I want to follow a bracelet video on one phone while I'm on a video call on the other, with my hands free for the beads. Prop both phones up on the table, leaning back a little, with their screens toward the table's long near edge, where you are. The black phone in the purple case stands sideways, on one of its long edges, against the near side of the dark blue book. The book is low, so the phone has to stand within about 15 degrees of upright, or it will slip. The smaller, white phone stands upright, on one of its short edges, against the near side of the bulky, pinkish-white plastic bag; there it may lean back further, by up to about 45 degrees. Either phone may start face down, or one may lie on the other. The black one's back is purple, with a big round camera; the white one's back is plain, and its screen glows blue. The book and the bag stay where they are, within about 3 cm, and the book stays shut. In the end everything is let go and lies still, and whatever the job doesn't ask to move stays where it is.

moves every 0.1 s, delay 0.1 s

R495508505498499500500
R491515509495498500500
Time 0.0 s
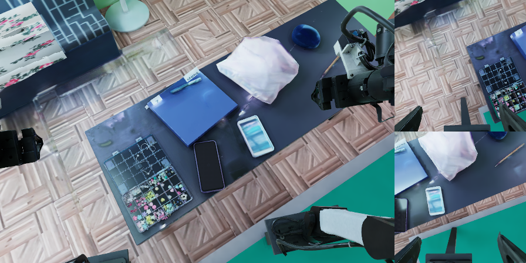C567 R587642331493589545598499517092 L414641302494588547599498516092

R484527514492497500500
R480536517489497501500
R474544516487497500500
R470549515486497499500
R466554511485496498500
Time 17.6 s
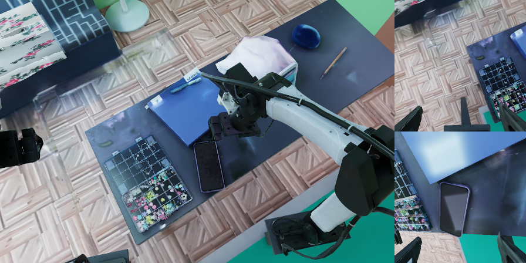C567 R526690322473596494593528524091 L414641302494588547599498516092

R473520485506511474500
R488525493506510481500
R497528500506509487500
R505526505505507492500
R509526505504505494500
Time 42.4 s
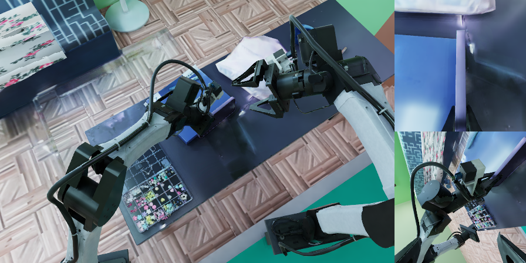C567 R537649334422561517556579476091 L522702346558576531563482425011

L501504500
L500504499
L500504499
L500504499
L500504499
L500504499
L500504499
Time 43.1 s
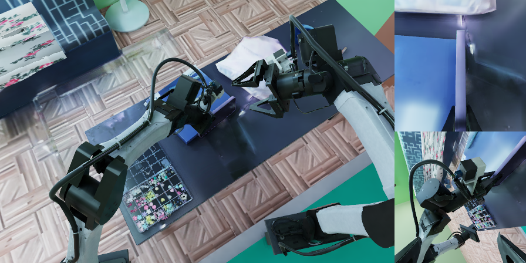C567 R537649334422561517556579476091 L522702347558576530563482425011

L500504499
L499504498
L499504498
L499504498
L499503498
L499503498
L499503498
L499503498
L499503498
L499503499
L499503498
L499503499
L499503499
L499503499
L500503499
L499503499
L499503499
L500502499499500500540
L500501499499500500540
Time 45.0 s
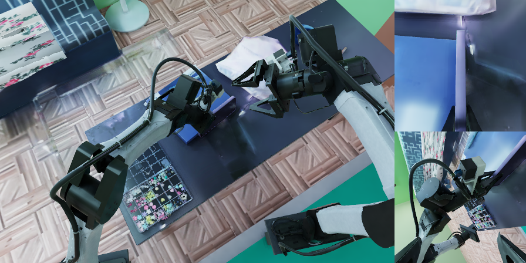C567 R537649334422561517556579476091 L522703347558576529563481425018

L501498500500500500525
L506490500502501498500
L506483498503502497500
L504479497503502497500
L500474495503502497500
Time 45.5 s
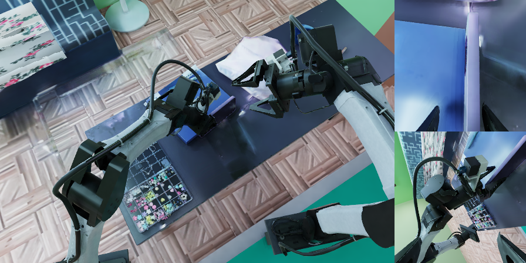C567 R537649334422561517556579476091 L520706347554579528566481427050

L497469493503502496500
L494460492504502496500
L493451490505503495500
L494441491507503494500
L496435491508504494500
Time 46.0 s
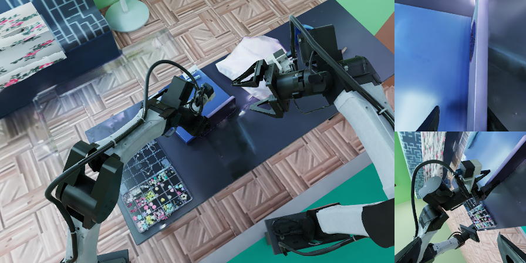C567 R537649334422561517556579476091 L514705345552581526568480429050

L497430491508505494500
L498428491507505494500
L501428494508505493500
L504425498511505492500
L508434499511505491500
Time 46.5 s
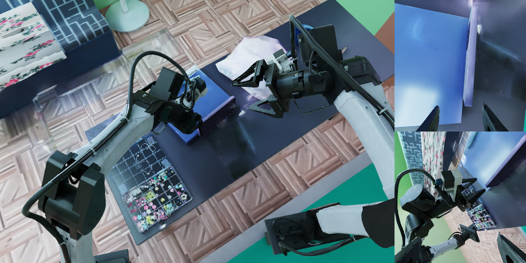C567 R537649334422561517556579476091 L508693341550583524569479431050

L510445499511505491500
L511455499510505492500
L511460498509505493500
L511460498509505493500
L511460498509505493500
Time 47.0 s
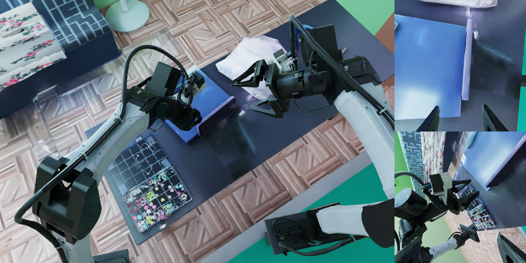C567 R537649334422561517556579476091 L508688341551582526568479430050

L510463499508505494500
L509472499506504495500
L506486499503502497500
L503499499
L501503499
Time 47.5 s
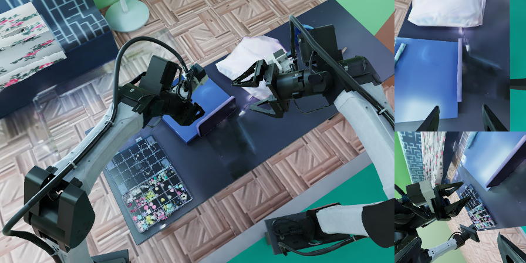C567 R537649334422561517556579476091 L510677342557576530564481426050

L501504499
L500504500
L500504500
L500504500
L500504500
L500504500
L500504500
L500503500
L500503500
L500503500
L500503500
L500503500
L500503500
L500503500
L500503500
L500503500
L500503500
L500503500
L500503500
L500503500
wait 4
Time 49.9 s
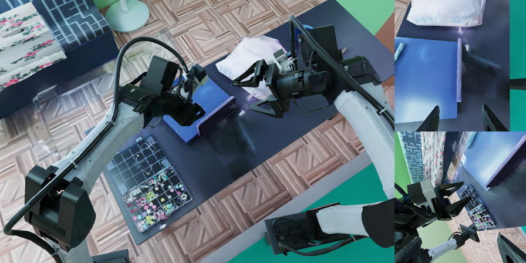C567 R537650334422561517556579476091 L510678342557576530564481426050

done
